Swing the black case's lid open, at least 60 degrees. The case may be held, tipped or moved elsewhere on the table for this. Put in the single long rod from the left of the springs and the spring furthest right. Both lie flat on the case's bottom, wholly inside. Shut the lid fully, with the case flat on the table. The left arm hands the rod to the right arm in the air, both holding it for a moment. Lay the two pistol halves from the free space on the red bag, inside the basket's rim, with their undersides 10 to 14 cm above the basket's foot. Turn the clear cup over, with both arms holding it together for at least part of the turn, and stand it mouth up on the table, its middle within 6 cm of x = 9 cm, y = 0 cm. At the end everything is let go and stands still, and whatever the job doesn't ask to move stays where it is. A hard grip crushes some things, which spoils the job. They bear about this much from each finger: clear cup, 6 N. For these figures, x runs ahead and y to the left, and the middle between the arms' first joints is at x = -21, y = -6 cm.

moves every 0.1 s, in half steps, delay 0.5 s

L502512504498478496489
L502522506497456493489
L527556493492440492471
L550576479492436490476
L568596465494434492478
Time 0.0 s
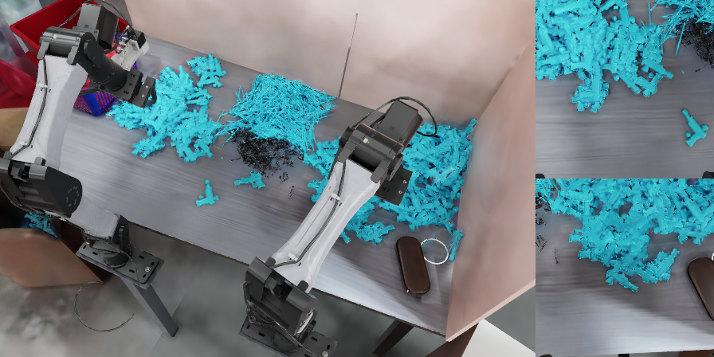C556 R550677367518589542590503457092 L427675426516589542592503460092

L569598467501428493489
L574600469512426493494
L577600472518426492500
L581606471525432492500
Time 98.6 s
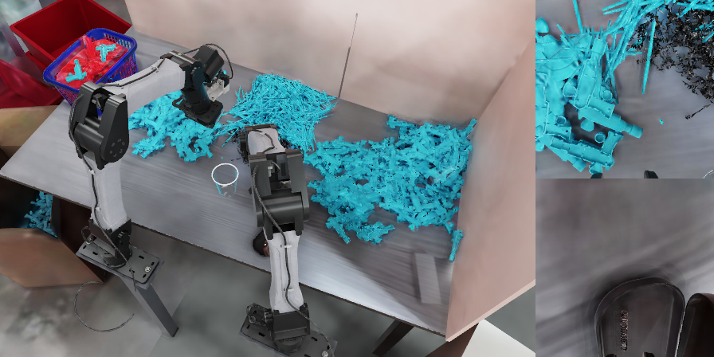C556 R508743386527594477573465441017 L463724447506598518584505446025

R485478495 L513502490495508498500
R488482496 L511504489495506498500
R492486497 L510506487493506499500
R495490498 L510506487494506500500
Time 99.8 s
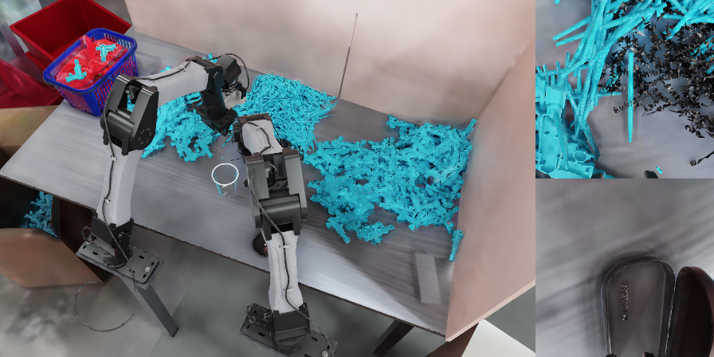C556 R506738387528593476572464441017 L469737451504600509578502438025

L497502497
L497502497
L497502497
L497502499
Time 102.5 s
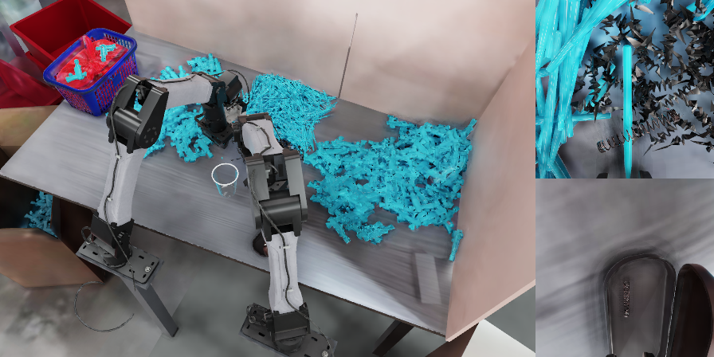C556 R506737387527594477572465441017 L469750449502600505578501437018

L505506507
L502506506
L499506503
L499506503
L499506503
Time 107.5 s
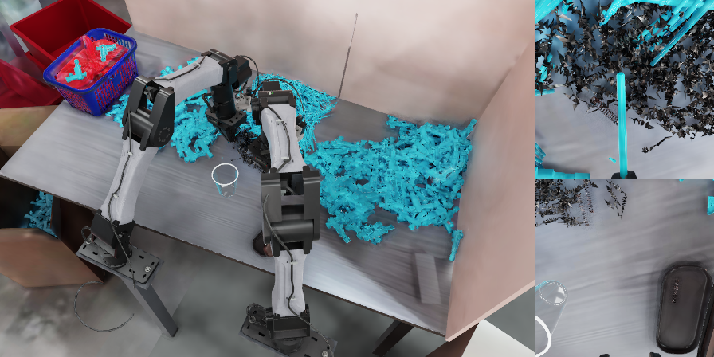C556 R505714401496599512578510438024 L477737444508598483578483439002

R483488522517494510500 L562394409484508420500
R489494520512496508500 L564406409484508424500
R492496516511496506500 L567416405483510427500
R491496515510496504500 L560430399482512436500
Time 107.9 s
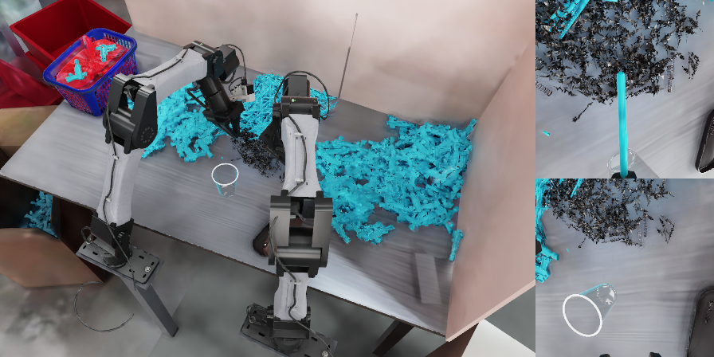C556 R505703405479591536576538448024 L483723434539588472569452446002

R493496514509496505500 L549436399483514444500
R494494511509496505500 L533436417488512455500
R496494510506498504500 L521434435492508464500
R498496505 L511428459497506471500
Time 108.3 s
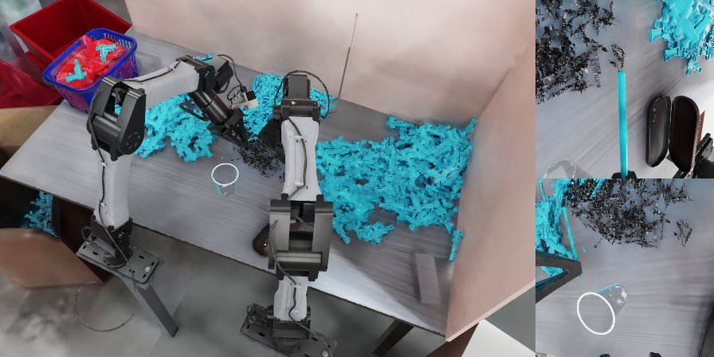C556 R504702406477589539576541450024 L489720423559572464554432451002

L504426472498504475500
L500428480500504478500
L495430478500504480500
L493432479499504483500
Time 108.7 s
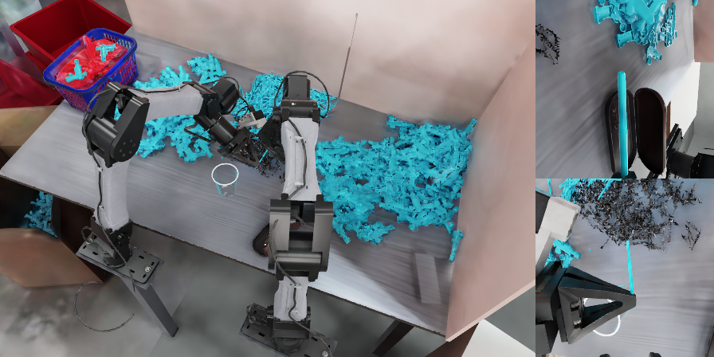C556 R503702407475588541576544453024 L495723410568558454540419457002

L493434477500504485500
L494440481501502487500
L493456483501502491500
L493476488
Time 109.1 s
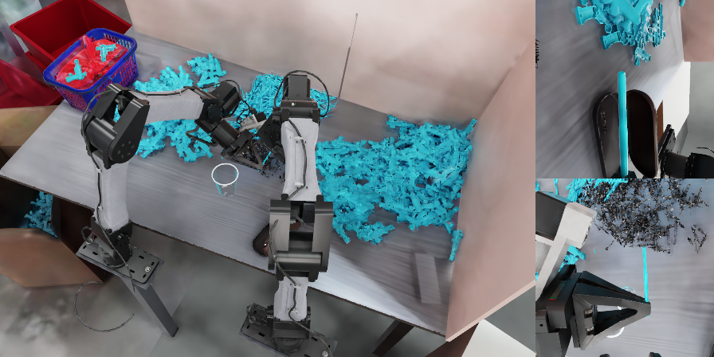C556 R502702408474587542576545454024 L497722409570554453536417458002

L495494493
L496504495
L497504499
hold
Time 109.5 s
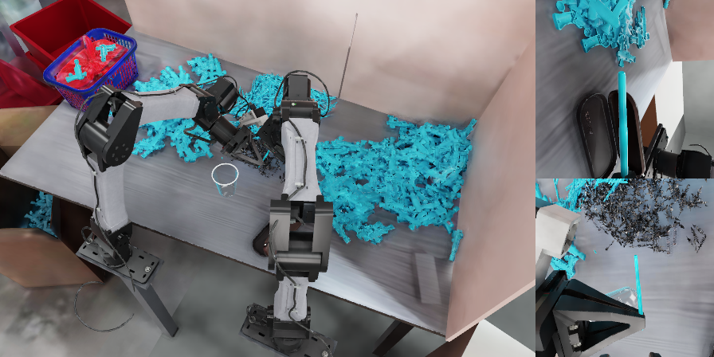C556 R503702408474587542576545453024 L497715407573550453530415456002

hold
hold
hold
R502506510505496496500
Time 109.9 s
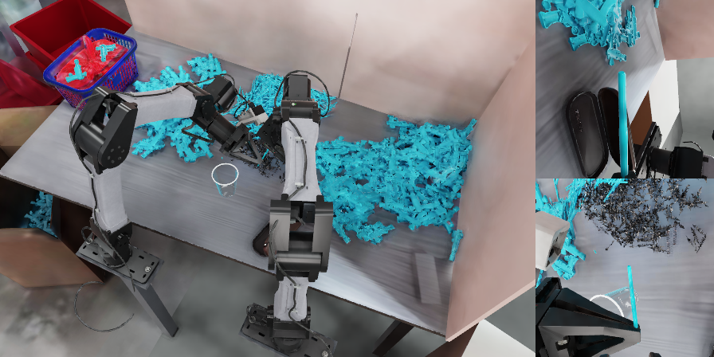C556 R503702408474587542576545453024 L496713406573549452529414457002

R500510522510492494500
R497526529510488492500
R495540535510486492500
R489550537506488493500
R485562537502490495500
R484566535500492496500
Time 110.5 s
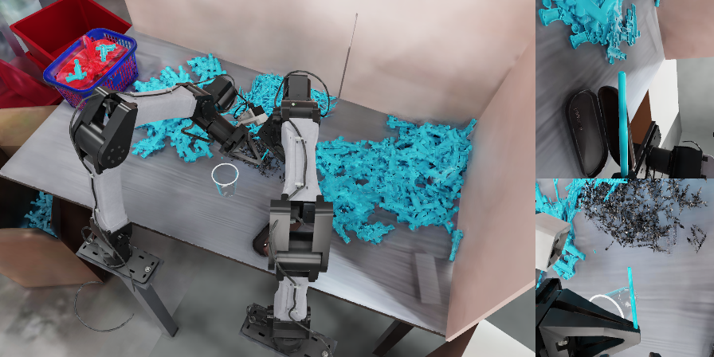C556 R503702408474587542576545454024 L496713406573549452529414457002

R482568529496494495500
R481558523496494495500
R483546522496494495500
R488538518496496495500
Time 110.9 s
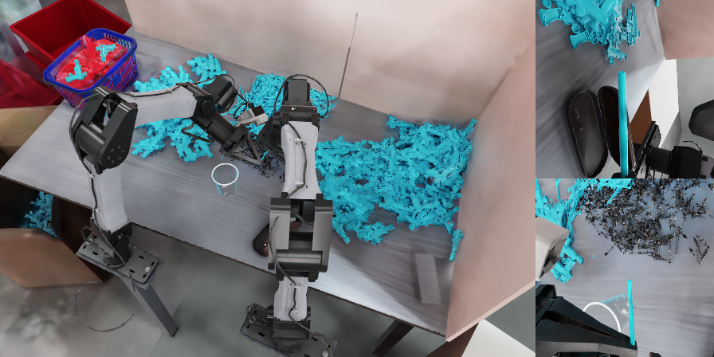C556 R503706411474586544579546459024 L496713406573549452529414457002

R492534516496496495500
R491532515496496495500
R493530514496496495500
R493530514496496495500
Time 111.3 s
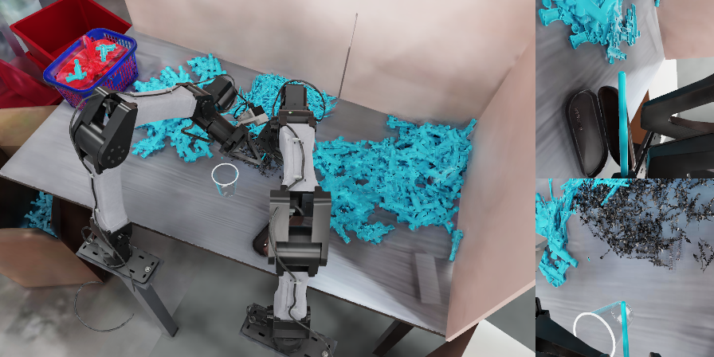C556 R501711412473586543579545459024 L496713406573549452529414457002

R491530515496496495500
R492524512
R497510508
R500498506
R499496503
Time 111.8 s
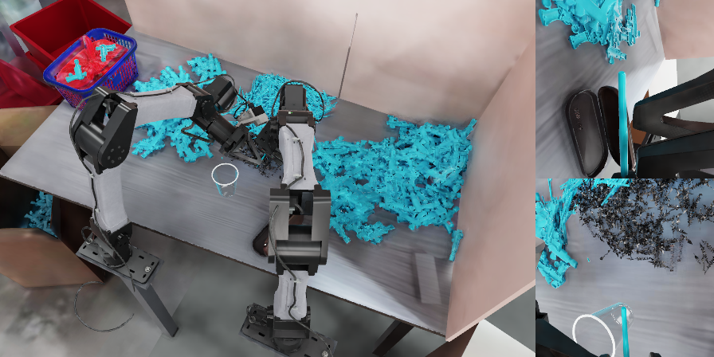C556 R501712413473586543579545459024 L496713406573549452529414457002

R499496503
hold
hold
hold
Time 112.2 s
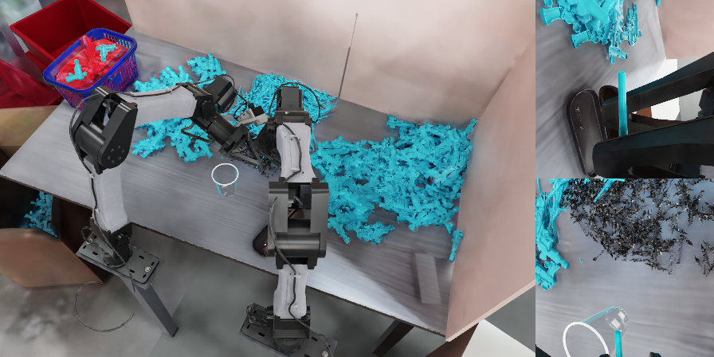C556 R500716414474588541581543459024 L496713406573549452529414457002

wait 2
R501498502503500501495
R501496502503500501495
R501498502503500501495
R500498500500500500495
R499498498500500500495
R499498498500500500495
R499500498500500500495
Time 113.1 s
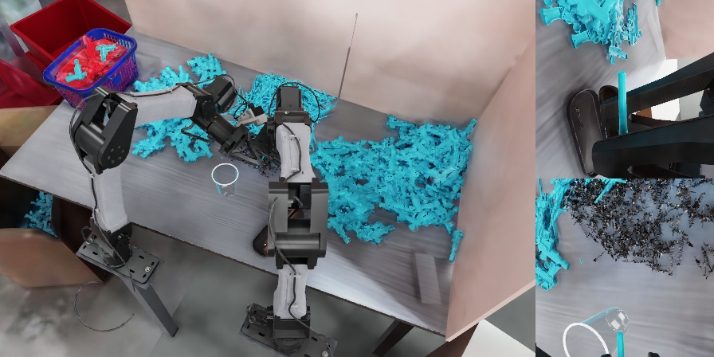C556 R500716414474587541581543460021 L496713406573549452529414457002

R499500498500500500495
R499500498500500500495
R501500497500500500495
R503500497
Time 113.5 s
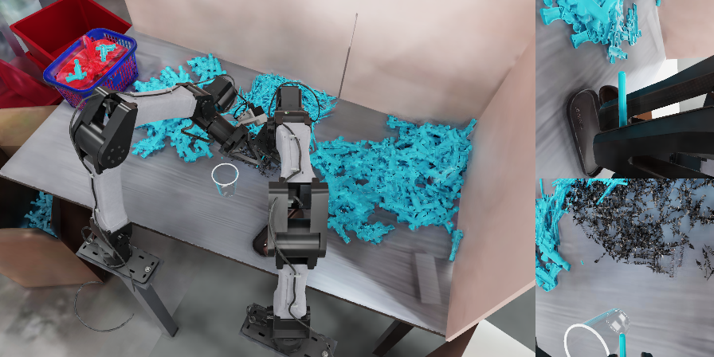C556 R500716415474587542581543460013 L496713406573549452529414457002

R505500496
R505500496
R503500497
R500500496
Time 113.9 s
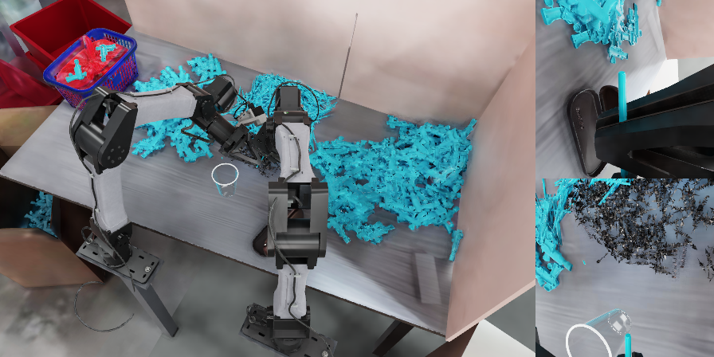C556 R500715415474587542581543461004 L496713406573549452530415457002

R500502496
R500502496
R500500496
R500500496
R500500496 L498500496497500499518
R500500496 L495500493498502501518
R500502496 L488498496498502501511
R500502496 L480496498499502503500
R502504490496502500500 L466492518502496506500
R506508482491504499500 L455490538508488510500
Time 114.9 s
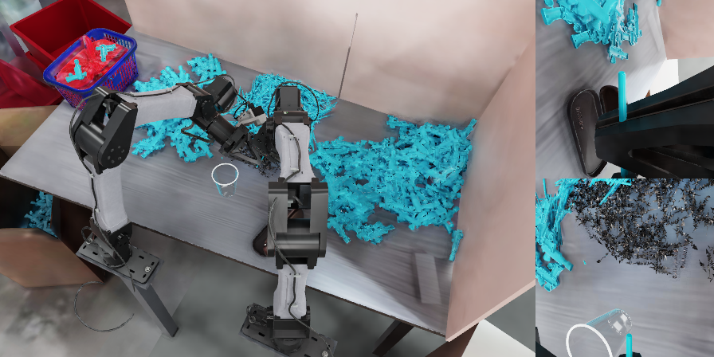C556 R500715415474587542581543461003 L496713406573549452530415457009

R510514461481510495500 L427486559517472515500
R512518441473514492500 L405482563525460518500
R512520415461520484500 L389474555529454518500
R512518393452524479500 L384476544527450519500
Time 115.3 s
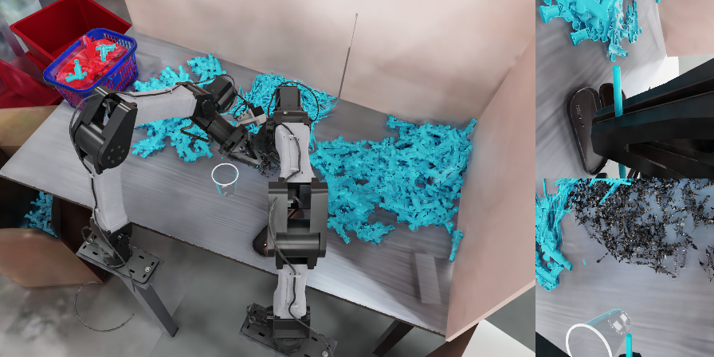C556 R500715415474587542581543461003 L495713406572550452529415456020

R505518381445526471500 L408492529518458518500
R504518379442528465500 L433504521511468515500
R502516391444526458500 L462514514505480511500
R502514406449524454500 L479520507500486506500
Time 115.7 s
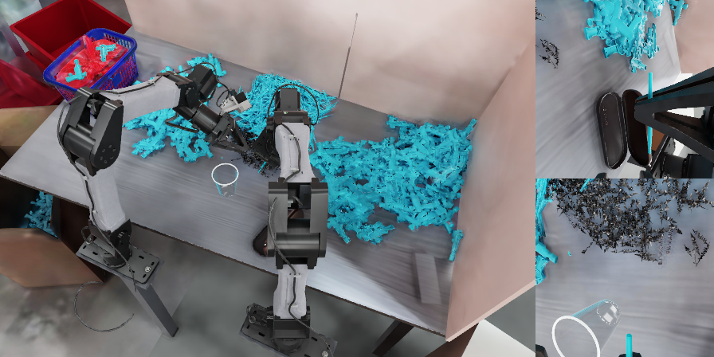C556 R501718410477591535581537455003 L485709415576556467539421453020

R499530425457520453500 L486518504498490505500
R501552435459516454500 L490512502500492504500
R510570435461512458500 L493508503501492502500
R518580434462510462500 L493508503501492502500
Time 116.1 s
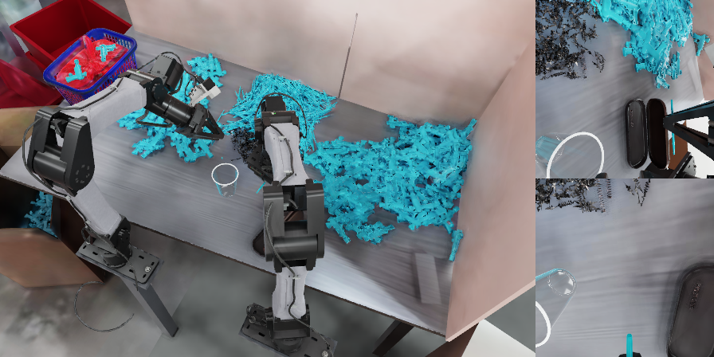C556 R500721393494599510581510442003 L471704420576564489552429453020

R523572436465508469500 L493506503501494502500
R521558446472508475500 L495504504
R516534465482506482500 L499502503
R512522476488506486500
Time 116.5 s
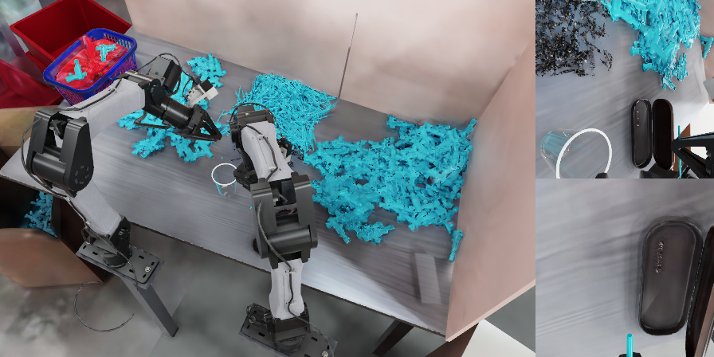C556 R497724386511599496579489439003 L470706420576565490554430454020

R510516483489504489500
R508518482489504489500
R508518482489504489500
R508516482489504489500
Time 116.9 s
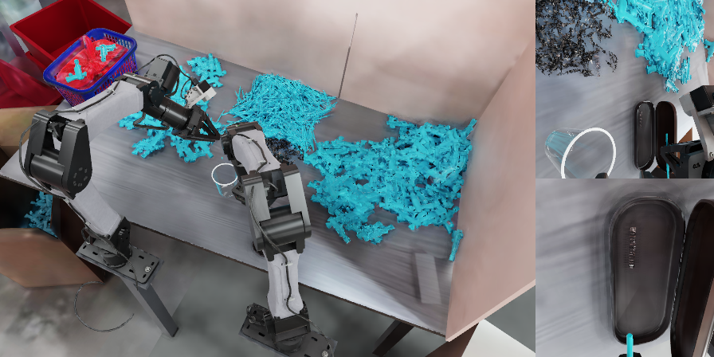C556 R498733379522596483576473441003 L469706421575565492556430455020

R508514484490504491500
R507508486493502494500
R504502490494502496500
R503498492
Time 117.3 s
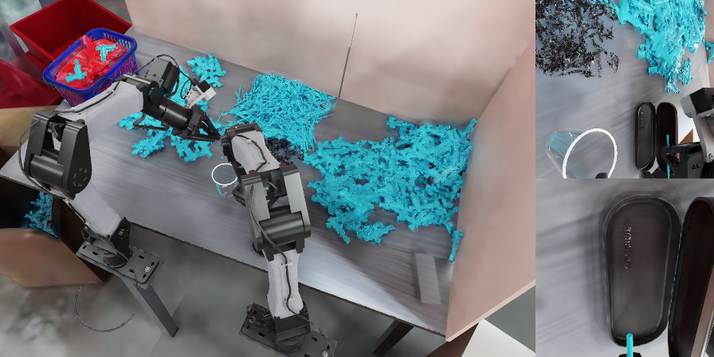C556 R499734378523596482575471440002 L469707421575566493556430456020

R501498493
R500496496
R499496498
hold
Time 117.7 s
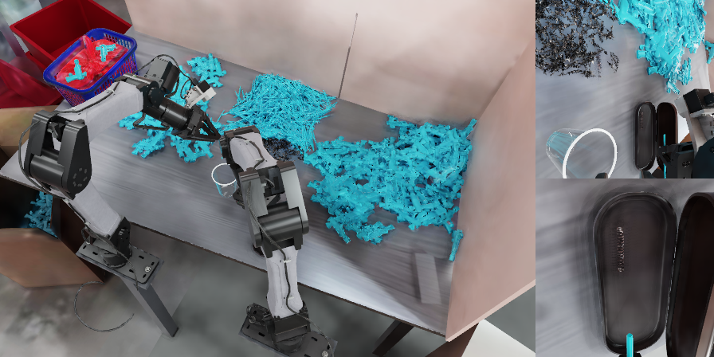C556 R499736377526594480573467440002 L469707421575566493556430456020

hold
R499498503
R498498505
R498498505
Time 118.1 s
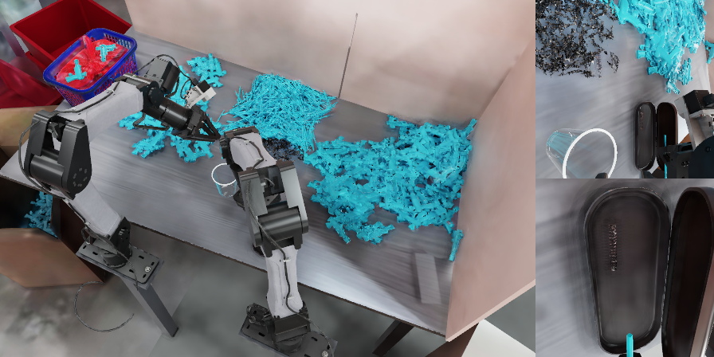C556 R500736376527594478572465440002 L469707421575566493556430456020

R498498505
R498498505
R498498505
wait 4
R500510506505500502500
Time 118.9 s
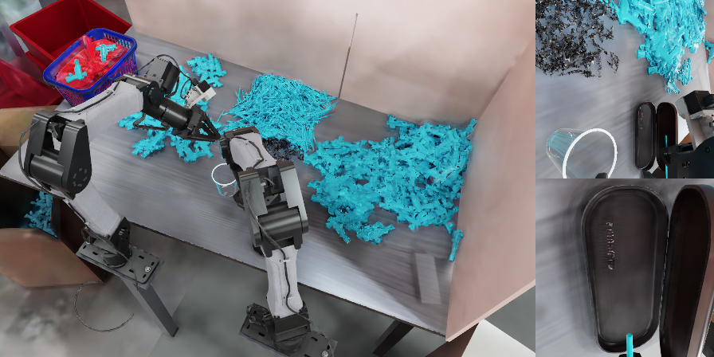C556 R500736376527594477572465441002 L469707421575566493556430456020

R499520513510498502500
R504538509510498502500
R510556502508498503500
R517564493505500502500
R519564494504500500500
R518556497504500500500
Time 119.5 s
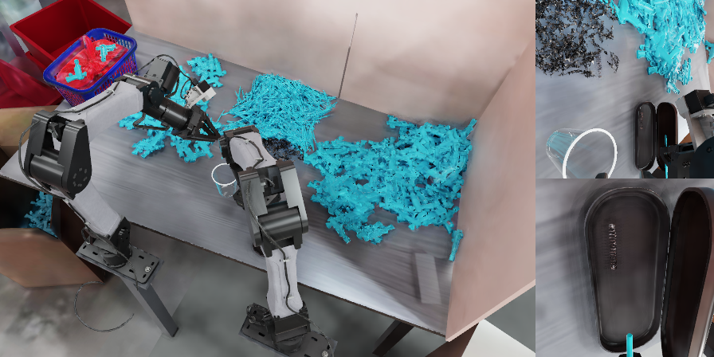C556 R500736377527594478572465440002 L469707421575566493556430456020

R520550496503500501500
R519538499
R517530499
R514522503
